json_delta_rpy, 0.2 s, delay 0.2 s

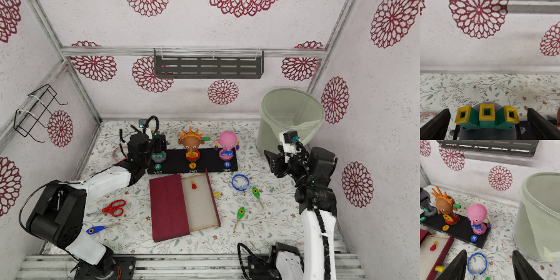R 298 -285 309, 87 36 -32, 39 -92 1, 52. L 463 179 205, 96 0 -27, -1 -100 -1, 89. Camera -134 -58 887, 64 -1 -77, -1 -100 1

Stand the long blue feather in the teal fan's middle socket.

{"left": {"position": {"x": -25.8, "y": 4.0, "z": 1.0}, "rotation": {"roll": -1.6, "pitch": 1.8, "yaw": 2.6}, "grip": 0.95}}
